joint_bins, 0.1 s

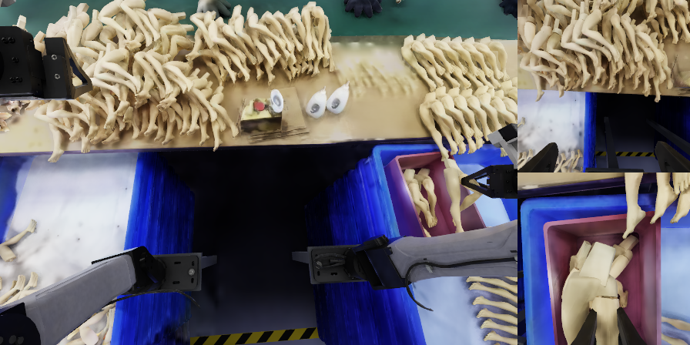R joints -70 106 77 -66 -20 -71, 167 -506 75, 31 20 -93, 3 -98 -20, 18. L joints 13 77 99 -85 6 10, 272 278 304, 44 1 -90, 3 -100 0, 92. Camera 39 2 571, 32 -3 -95, -5 -100 2

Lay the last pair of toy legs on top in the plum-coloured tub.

129 131 122 137 128 129 11 128 128 128 128 128 128 255
